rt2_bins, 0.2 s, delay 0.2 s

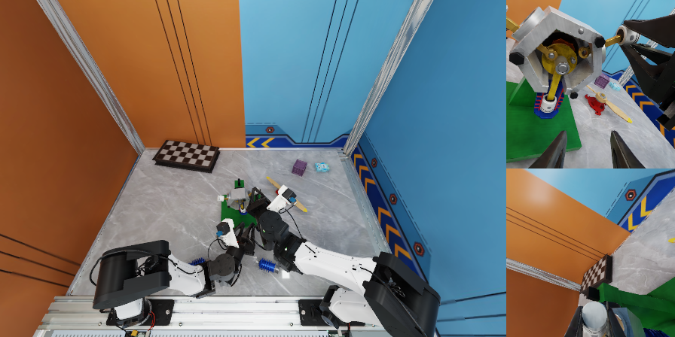R 323 -70 220, 97 23 -9, 4 -50 -87, 21. L 242 -36 125, 93 -37 -5, -30 -83 48, 43. Camera -54 -64 796, 64 1 -77, 0 -100 -1

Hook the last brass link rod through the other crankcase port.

0 128 128 128 128 128 128 255 128 128 128 128 128 128 137
